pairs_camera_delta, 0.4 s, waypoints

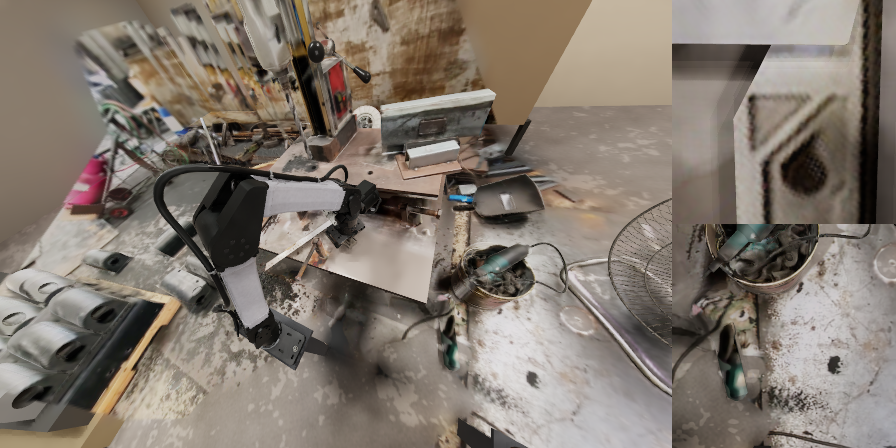R 463 57 153, 38 19 90, 89 20 -42, 92. L 28 46 650, -2 40 91, 79 -56 26, 67. Camera 549, -21 -60 -77

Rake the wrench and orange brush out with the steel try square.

R: position x=+0 y=+0 z=+0 | L: position x=-22 y=-48 z=-53 rotation rx=+2.5 ry=+1.8 rz=+4.6 grip=+1
